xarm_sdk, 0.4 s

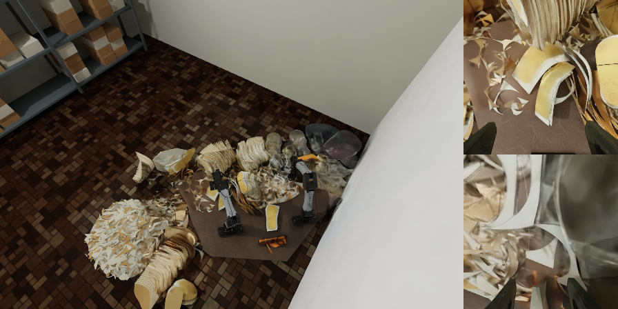R 377 -298 55, -5 6 -100, 80 -60 -8, 53. L 274 360 321, 48 1 -88, 1 -100 -1, 92. Camera -552 382 1973, 55 -8 -83, -15 -99 0
right.set_servo_cartesian([377.1, -298.4, 55.0, -175.6, -1.2, 53.2])
right.set_gripper_position(492)
left.set_servo_cartesian([274.2, 359.7, 320.9, -179.5, -28.6, 0.5])
left.set_gripper_position(849)

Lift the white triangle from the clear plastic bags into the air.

right.set_servo_cartesian([371.3, -296.2, 25.7, -173.8, -1.0, 54.6])
right.set_gripper_position(501)
left.set_servo_cartesian([274.3, 359.6, 321.0, -179.5, -28.7, 0.5])
left.set_gripper_position(850)
